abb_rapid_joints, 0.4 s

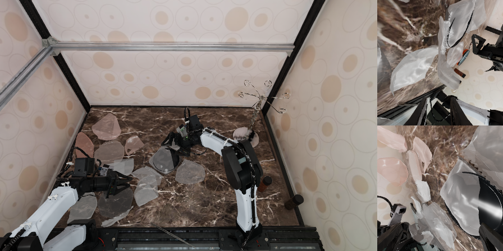R joints 27 117 82 -23 -43 42, 377 11 100, 3 79 -62, -3 -62 -79, 94. L joints 3 58 26 -32 52 -53, 201 179 110, 29 -77 -56, 54 -35 77, 32. Camera -114 -64 893, 63 -2 -78, 0 -100 2
T_ROB_R: MoveAbsJ [26.8,117.5,82.0,-23.5,-43.3,41.7], vmax, fine, tool0;
T_ROB_R: g_MoveTo 94.1;
T_ROB_L: MoveAbsJ [2.5,58.4,26.0,-32.5,51.8,-52.8], vmax, fine, tool0;
T_ROB_L: g_MoveTo 32.3;

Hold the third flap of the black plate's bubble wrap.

T_ROB_R: g_MoveTo 95.0;
T_ROB_L: MoveAbsJ [-1.4,57.5,23.4,-25.6,49.5,-59.7], vmax, fine, tool0;
T_ROB_L: g_MoveTo 31.6;
